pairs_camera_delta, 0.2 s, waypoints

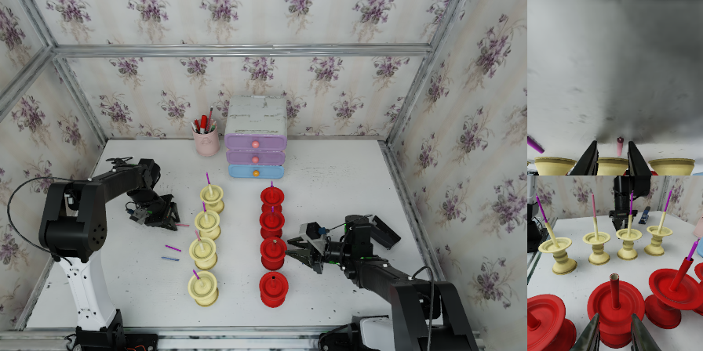R 74 195 813, -94 -4 34, 26 -74 63, 29. L -285 156 963, 37 64 68, 10 -75 65, 27. Camera 861, 1 -63 -77

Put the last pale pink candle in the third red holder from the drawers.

R: position x=+0 y=+0 z=+0 rotation rx=+0.1 ry=-0.2 rz=-0.4 grip=+1 | L: position x=+0 y=+0 z=+1 rotation rx=+0.6 ry=+0.0 rz=+0.1 grip=+1
